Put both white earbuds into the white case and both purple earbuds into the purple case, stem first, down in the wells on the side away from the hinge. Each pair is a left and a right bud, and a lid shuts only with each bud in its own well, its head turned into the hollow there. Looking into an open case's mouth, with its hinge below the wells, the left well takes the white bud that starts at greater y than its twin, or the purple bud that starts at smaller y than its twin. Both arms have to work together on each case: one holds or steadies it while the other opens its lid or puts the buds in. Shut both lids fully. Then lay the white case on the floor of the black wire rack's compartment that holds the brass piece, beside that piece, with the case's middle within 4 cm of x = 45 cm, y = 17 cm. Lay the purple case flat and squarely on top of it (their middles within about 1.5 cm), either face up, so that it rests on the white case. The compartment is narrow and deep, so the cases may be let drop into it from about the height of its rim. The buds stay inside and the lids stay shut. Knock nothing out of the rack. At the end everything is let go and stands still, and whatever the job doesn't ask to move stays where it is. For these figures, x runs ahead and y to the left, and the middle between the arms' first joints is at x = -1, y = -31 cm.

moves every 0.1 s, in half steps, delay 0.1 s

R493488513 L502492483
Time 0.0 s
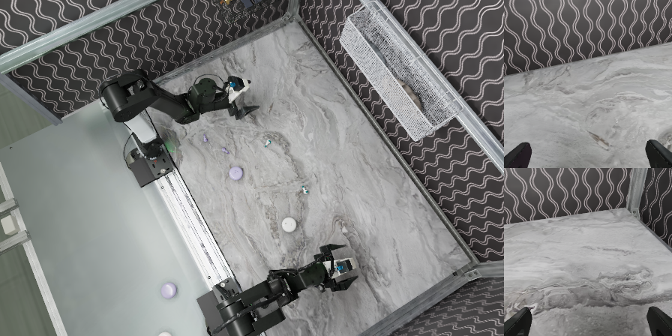C572 R577786265590531530530505405090 L504777403591524533532509406090

R487474526501500502500 L505484465
R481474536505498513492 L510482440498504501500
R483476539511500524492 L511480425497506502500
R492490530512502530495 L507492434495504503500
R490506526509502536486 L504502434492504507495
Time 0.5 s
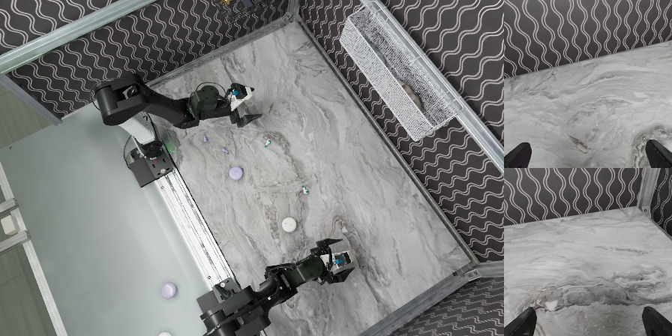C572 R574782272587536534533510406082 L507774390593525527525509404090

R485518522509502541487 L503508432491504509495
R481514527509500541494 L506504425491506509500
R480506530511500540487 L509502422491510508500
R481502531511502540487 L513500426492510507500
R480502530511502540493 L516494427492510507500
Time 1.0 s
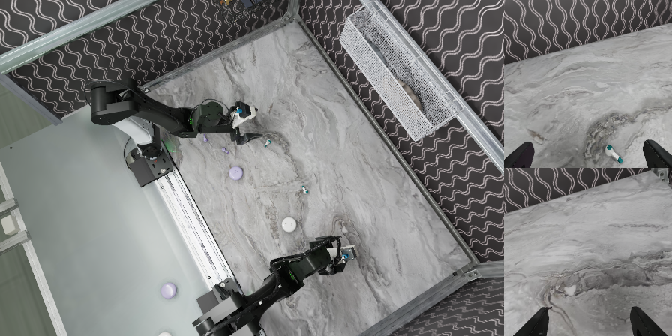C572 R571785277576554536529521407057 L508778373593534517516506401086

R481502527511504540486 L521486424493510504494
R480504525509504541486 L526484424493510504494
R478504526507504542493 L524486425494512506500
R478508526506504543487 L524494425493512508500
R475512525504506544487 L523502423494512510500
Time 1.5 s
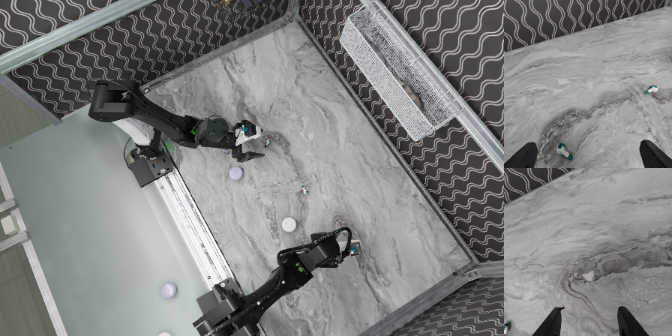C572 R569784282564567538521532408037 L511778356592539505504503400081

R474512524504506544493 L524504420494512510500
R474510524501508543486 L523504418496514509494
R476508523501508543487 L526502419496514509494
R474508524499508544494 L526502419498514508500
R473508522498510542489 L526502419498514508500
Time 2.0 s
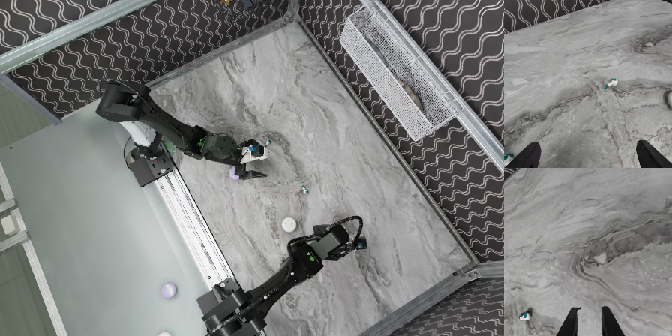C572 R566784287548580537509537407018 L514781338588546492491501400076

R471508521497512543489 L525504417499514507500
R470508519494512542500 L526504419500512509500
R471508518494512542494 L527508418500512509500
R470508517492514543494 L527508418501512506500
R468508516491514542500 L526512419501512506500
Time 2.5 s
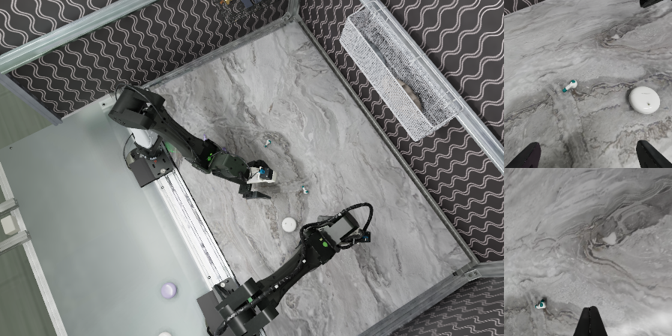C572 R564784292531589533495536407000 L518784321584552482479501402076

R464506518488516544500 L526516419501510506500
R461506517487516546500 L527514418500510504500
R464506513487516542500 L525510431502508503500
R459506514482518545500 L528514439
R454504517477520549500 L529518442501502502500
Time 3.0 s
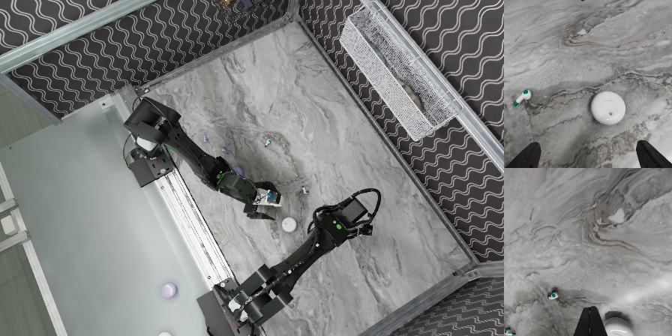C572 R561784297514595526480529406000 L522789305580556476471501404076

R452502525475524553500 L529520454
R444504522471526555500 L525520467
R440504515470524549500 L519508485
R439502509471520542500 L516494491
R443500500474516535500 L514484492497498495500
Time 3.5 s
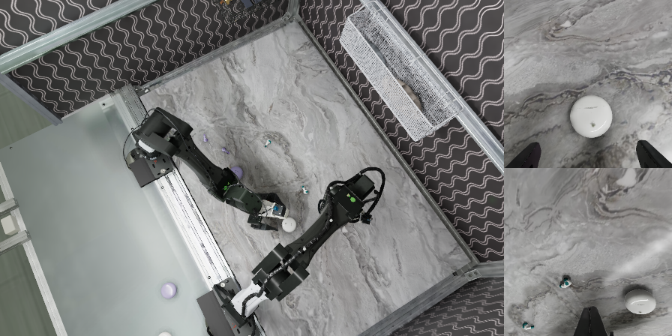C572 R558783307494599516464513408000 L524796300578558477470502405076

R450498496477514529500 L516480491496498493500
R459500489480512522500 L514480492496498493500
R465500490485508518500 L514482492496498493500
R467502494487504514500 L513484490497500495500
R469500499489502513500 L509488492
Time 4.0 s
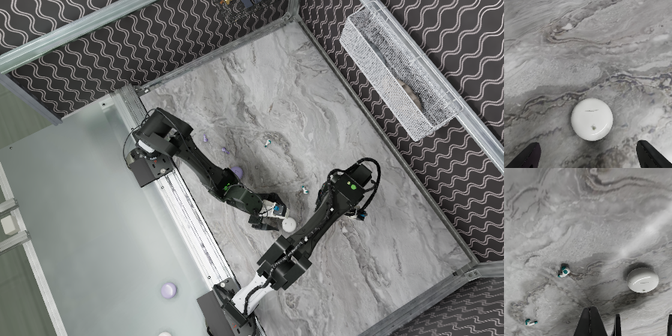C572 R554782310488599512459505409000 L525794299579557477470502404076

R470502503491502512500 L504494495
R473502501490502510500
R476504495490502510500
R479504491490502510500
R481504487490502510500
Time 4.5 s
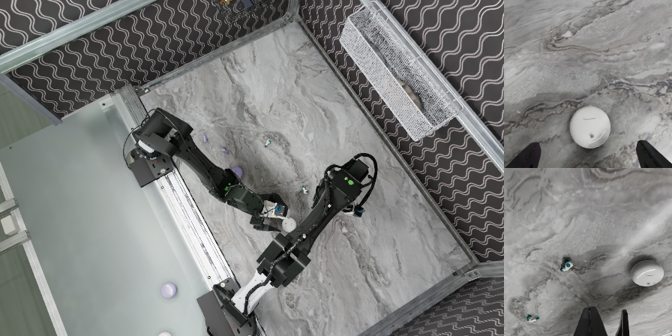C572 R552782312487598511459505409000 L526793299580556476470501405076

R481504487490502510500
R482504489491502509500
R484504488491502509500
R486502492494500506500
R493500495
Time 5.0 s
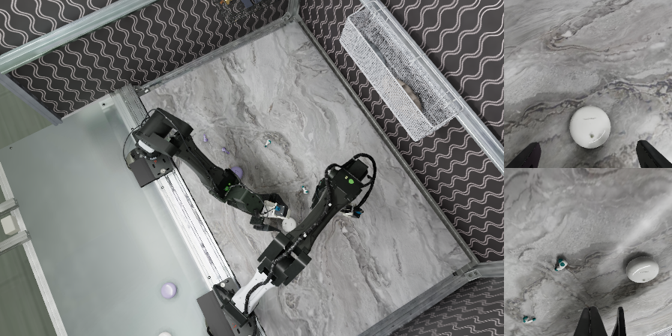C572 R551782311483598508457500409000 L526793299580556476470501405076

R496500497
hold
hold
hold
L505514497500496500500
L511526491500494500500
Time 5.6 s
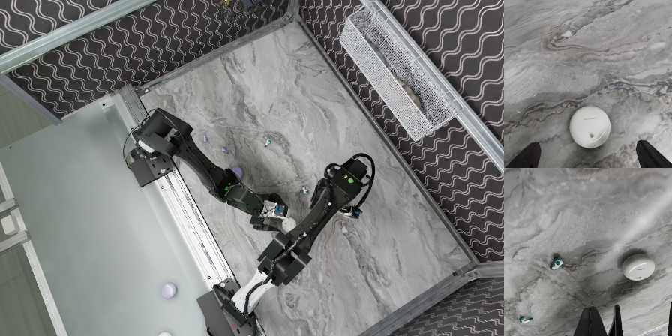C572 R550782310483598507458499409000 L526793299580556476470501405076

L519538489500488500500
L526534490499486498500
L526512493497486495500
L528502496496488493500
L526500497496490493500
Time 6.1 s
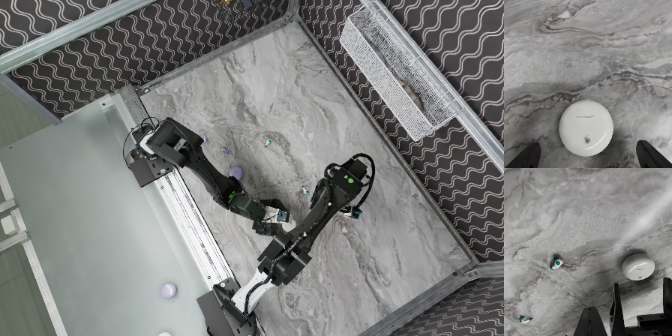C572 R550782310483598507458499409000 L528802297579558481475502403076

L525502495497492495500
L520506498498494497500
L516502500498494497500
L518500499498496497500
L518502499
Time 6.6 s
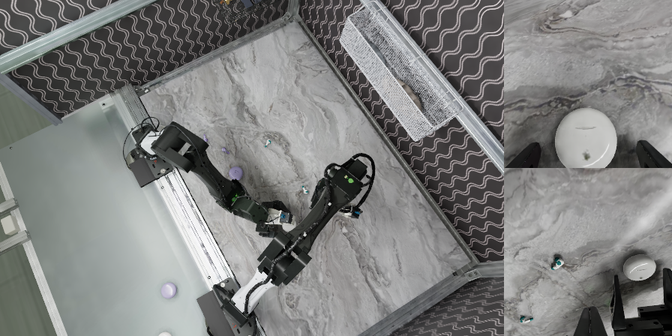C572 R550782311483598508458500409000 L531805296580557482477502403076

L521504500
L517500502
L514496501
L512492500
L510492501
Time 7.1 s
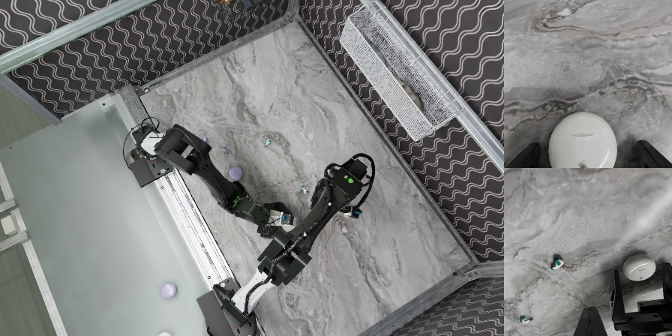C572 R550782311483598507458499409000 L532806295580557482477502403076

L508492502
L508494502
L508494502
L506496503
L505498504
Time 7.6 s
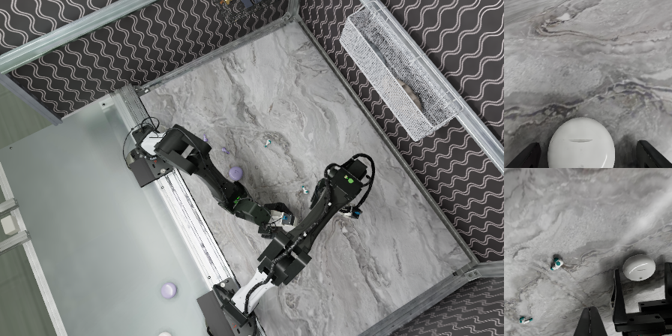C572 R550782310483598507458499409000 L533805295581556482477502403076

L503500505
L502500503
L502500503
L501500502
hold
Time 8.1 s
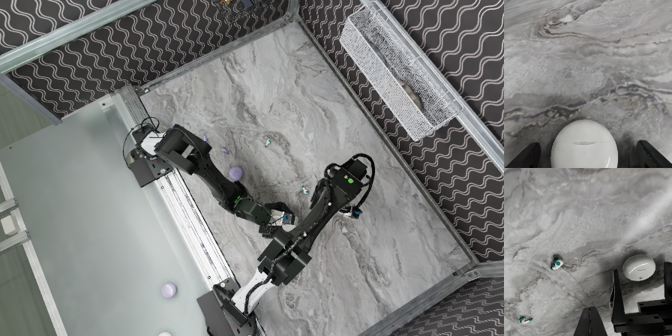C572 R550782310483598507458499409000 L533805296581556483478502402076

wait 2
L499502503
L498502505
L498502505
L497502504
L497502502500502500460
L496502500500502500460
L496502500500502500460
L494504501501502502460
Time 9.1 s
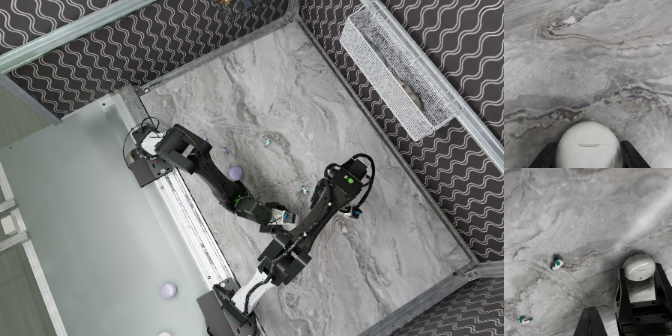C572 R550782310483598507458499409000 L534805296582555483478501402049

L494504501501502502460
L494504501501502502460
L495488507
L493474513
L491458537496508497490
